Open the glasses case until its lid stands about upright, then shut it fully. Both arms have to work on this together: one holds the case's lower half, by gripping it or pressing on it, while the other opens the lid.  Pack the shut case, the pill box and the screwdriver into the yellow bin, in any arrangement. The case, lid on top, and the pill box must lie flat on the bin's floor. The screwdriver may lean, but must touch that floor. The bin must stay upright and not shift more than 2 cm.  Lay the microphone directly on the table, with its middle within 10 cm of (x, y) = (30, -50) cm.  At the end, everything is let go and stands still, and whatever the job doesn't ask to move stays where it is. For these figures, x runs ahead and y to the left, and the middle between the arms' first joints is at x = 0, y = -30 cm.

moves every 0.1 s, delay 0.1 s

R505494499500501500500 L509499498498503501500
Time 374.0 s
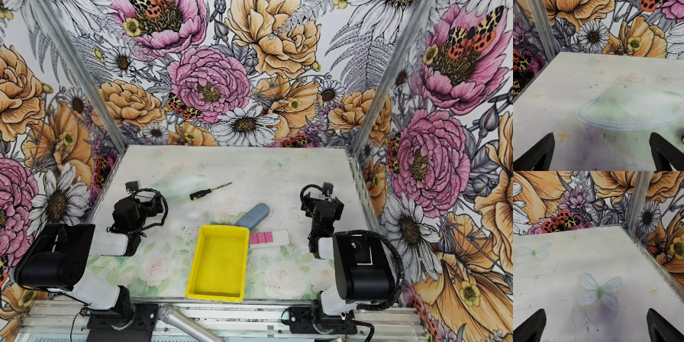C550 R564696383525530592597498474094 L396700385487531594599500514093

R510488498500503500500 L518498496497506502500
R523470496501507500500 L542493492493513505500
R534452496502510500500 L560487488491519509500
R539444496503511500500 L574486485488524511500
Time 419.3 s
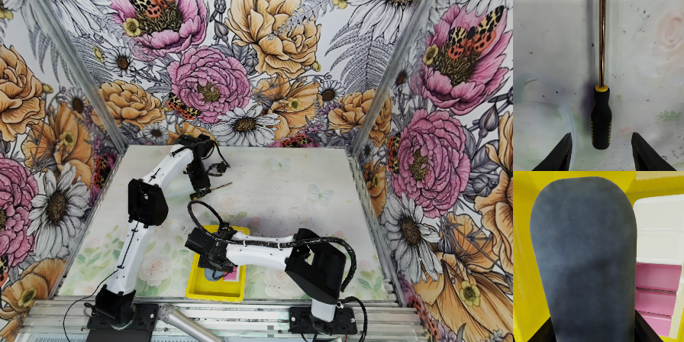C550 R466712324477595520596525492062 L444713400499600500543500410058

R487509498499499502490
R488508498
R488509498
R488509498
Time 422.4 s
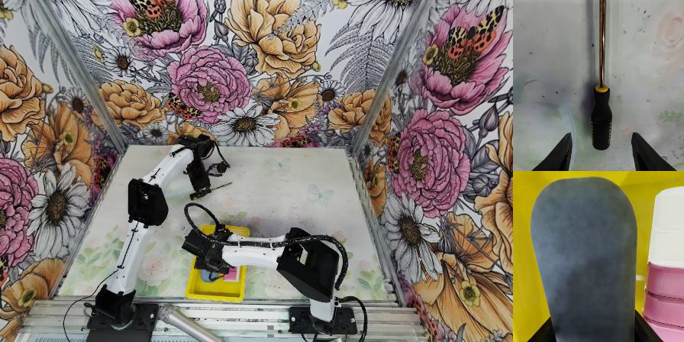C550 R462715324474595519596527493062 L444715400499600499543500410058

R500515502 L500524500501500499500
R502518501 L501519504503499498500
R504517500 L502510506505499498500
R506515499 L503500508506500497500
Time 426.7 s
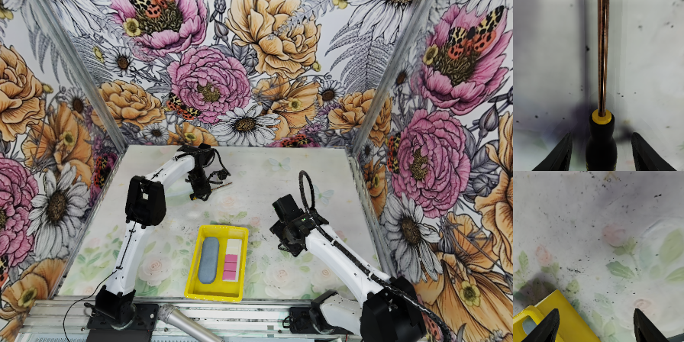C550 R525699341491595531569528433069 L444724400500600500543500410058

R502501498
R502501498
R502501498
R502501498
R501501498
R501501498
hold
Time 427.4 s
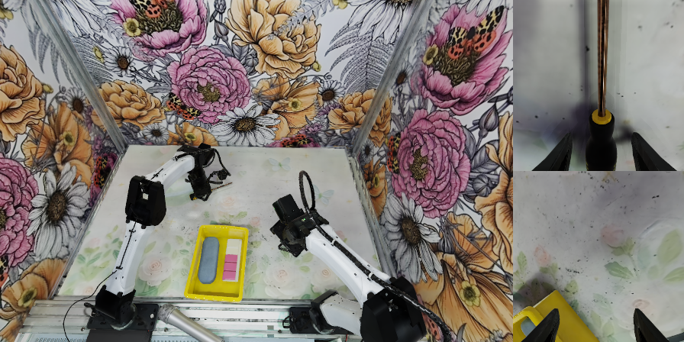C550 R526699340492595531569527433069 L444724400500600500543500410058

hold
L500499500500500500460
L500499500500500500460
L500499500500500500471
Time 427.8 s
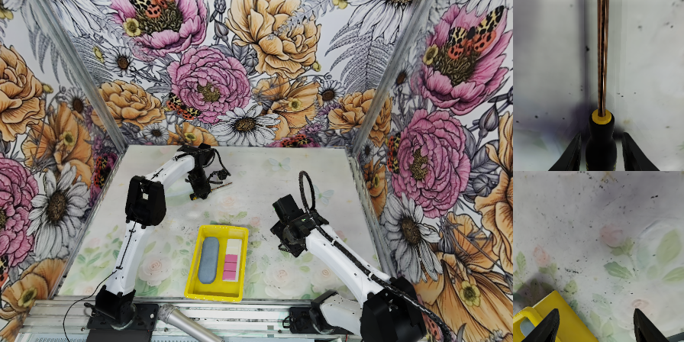C550 R526699340492595530569527433069 L444724400500600500543500410026

L500499500500500500485
L500499500500500500485
L500499500500500500485
L500492500
L500485500
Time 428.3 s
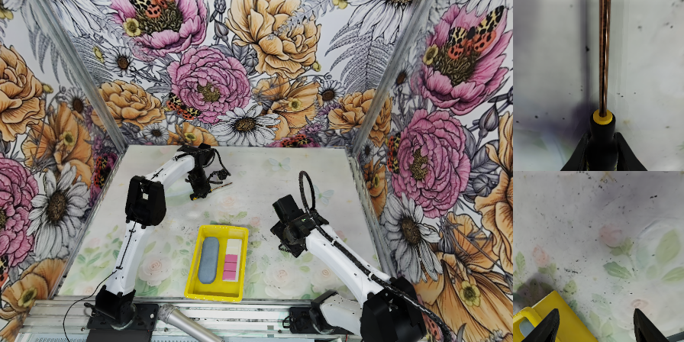C550 R526699340493595530569527433069 L444724399500600500543500410026

L504469493501498500490
L508456487502496500490
L518446468502491499490
L527443452503487498490
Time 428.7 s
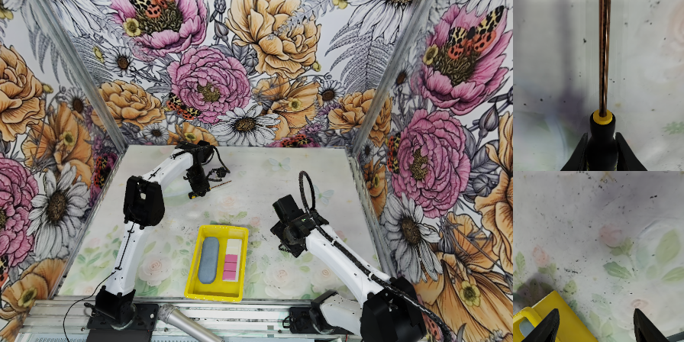C550 R526699340493595530569527433069 L444715397501600501546501411026

L533450436502482498490
L535460433503478497490
L533474433504470496490
L531483436506463495490
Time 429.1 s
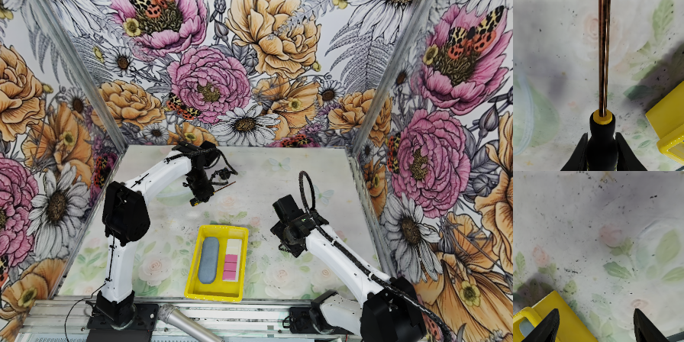C550 R526699340493595530569527433069 L454698372502600503558501419026

L531491435507456494490
L532495436509451494490
L531499437510450494490
L530502439510450494490
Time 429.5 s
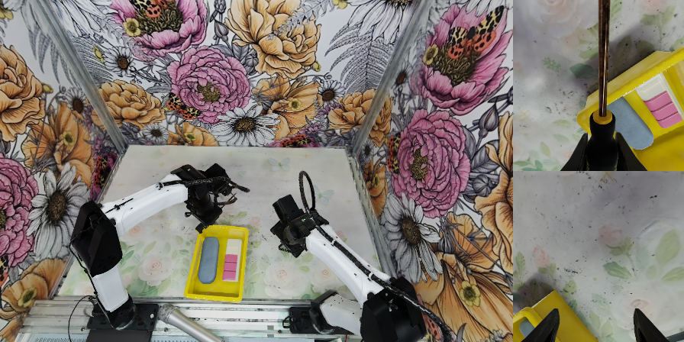C550 R526699340493595530569527433069 L464694345504600508583501444026

L527509440510455495490
L525516440509460496490
L521524450507468497490
L518529460507473498490
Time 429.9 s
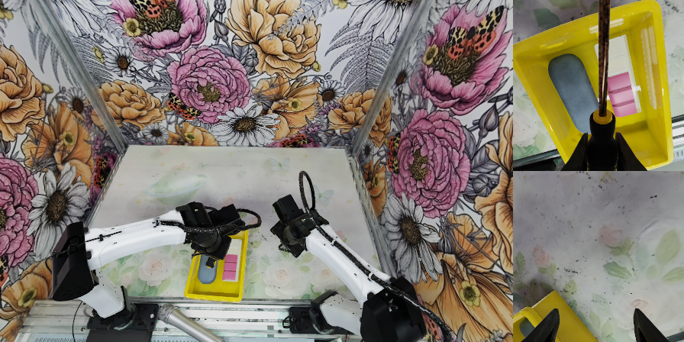C550 R526699340493595530569527433069 L472697320503599514596501471026

L514534481506479498490
L511538496506484498490
L509539505506489499490
L508539508505493501490
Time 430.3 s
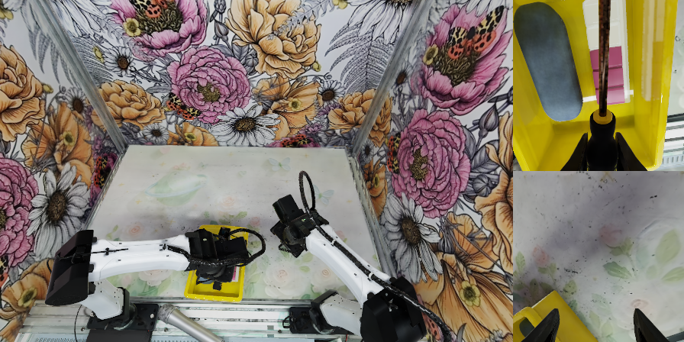C550 R526699340493595530569527433069 L475706313504599517599499486026

L507532508505495501490
L506525507505497501490
L504518506504498502490
L501514506504498503490
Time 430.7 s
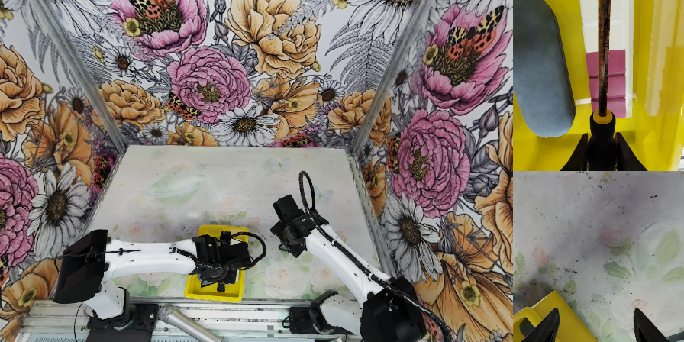C550 R526699340493595530569527433069 L477711313505598518599497488026

L499513505504498504490
L498512505504498504490
L498512505503498504490
L498512505503498504490
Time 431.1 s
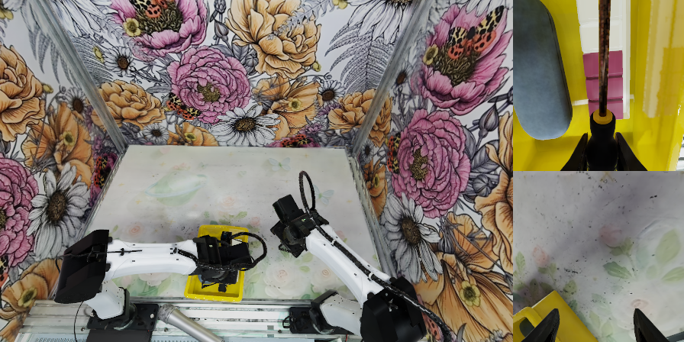C550 R526699340493595530569527433069 L477711313505598518599497489026

L498512505503498504490
L498512505503498504490
L498512505503499504490
L498512505503499504490
L498510504503499504490
L498508504503499503490
L498508504503499503490
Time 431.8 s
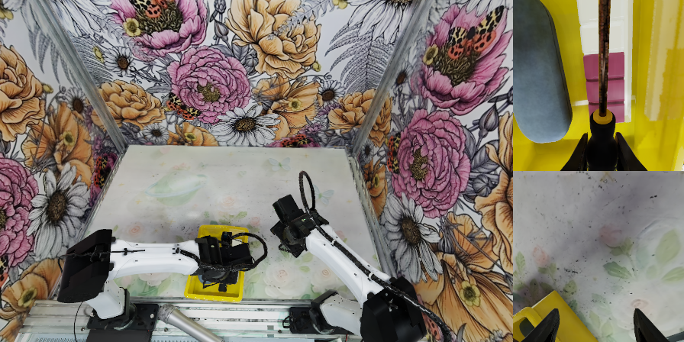C550 R526699340493595530569527433069 L477712314504598519599498489026

L498508503502499503490
L498508503502499503490
L498508503502499503490
L498508503502499503490
L498508503502499503490
L498508503502499503490
L498506502502499502490
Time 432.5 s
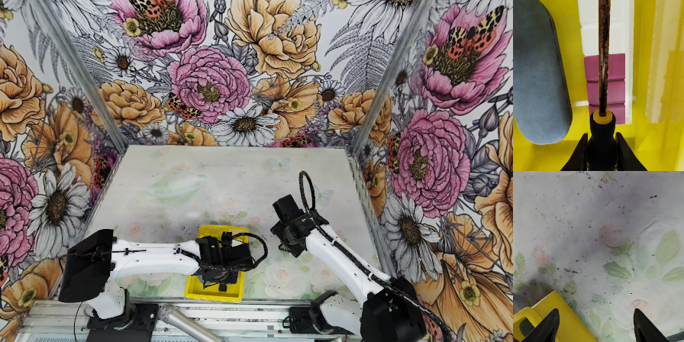C550 R526699340493595530569527433069 L477714314503598519599499489026

L498503502
L499501501
L498501501
hold
